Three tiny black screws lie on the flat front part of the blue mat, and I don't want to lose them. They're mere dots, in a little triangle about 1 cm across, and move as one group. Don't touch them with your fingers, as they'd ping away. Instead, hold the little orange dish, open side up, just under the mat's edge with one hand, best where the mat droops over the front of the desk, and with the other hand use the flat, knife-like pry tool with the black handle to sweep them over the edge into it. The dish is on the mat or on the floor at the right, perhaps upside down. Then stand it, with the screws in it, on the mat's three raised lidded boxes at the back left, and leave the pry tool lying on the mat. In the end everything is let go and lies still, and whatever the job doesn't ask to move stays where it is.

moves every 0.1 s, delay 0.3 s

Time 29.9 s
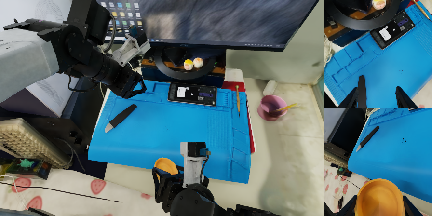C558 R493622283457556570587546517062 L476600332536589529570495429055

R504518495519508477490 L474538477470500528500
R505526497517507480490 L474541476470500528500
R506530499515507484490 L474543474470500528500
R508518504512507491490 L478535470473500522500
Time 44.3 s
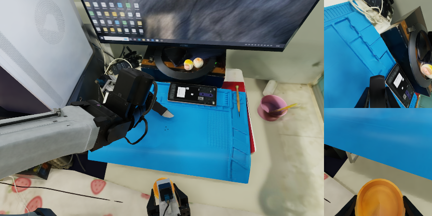C558 R491650278484548586598502517062 L481616330513569571564439548024

L502496503506499498490
L502494504505499498490
L501491505505498498490
L502490506505499498490
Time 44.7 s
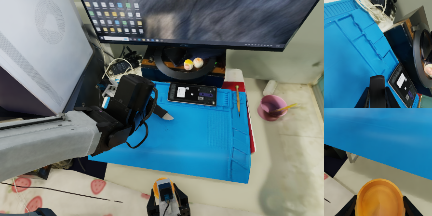C558 R491650278484548586598502517062 L481619329513568572563439548024

L502490506505499498490
L502490506505499499490
L501491505505499499490
L501491505505499499490
L501491505505499499490
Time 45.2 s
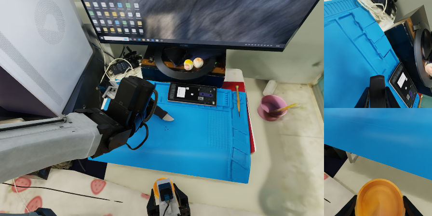C558 R491650278484548586598502517062 L481619329513568572562438548024

L501491505505499499490
L501491505505499499490
L501492504504499499490
L501493504503499499490
L501493503503499499490
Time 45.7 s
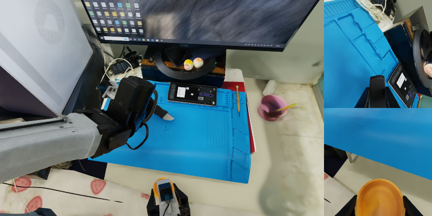C558 R491650278484548586598502517062 L481619330513567573562437547024

L501493503503499499490
L501493503503499499490
L501493503503499499490
L501493503503499499490
L501494503
L501495503
L501496502
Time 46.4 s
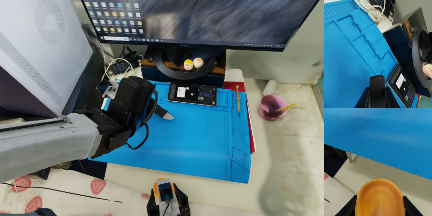C558 R491650278484548586598502517062 L481618330512566574562437547024

L501496501
L501497501
L501497501
L500497501
